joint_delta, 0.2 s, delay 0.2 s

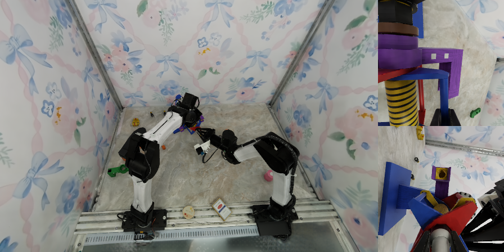R joints 35 116 48 65 -14 -99, 401 29 150, 65 76 -5, -7 13 99, 21. L joints -29 112 98 -35 5 -66, 457 38 193, 53 -40 -75, 39 -67 63, 7. Camera -123 113 859, 62 -3 -78, -5 -100 1

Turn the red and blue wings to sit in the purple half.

R502496501488514500479 L498498500507490497521
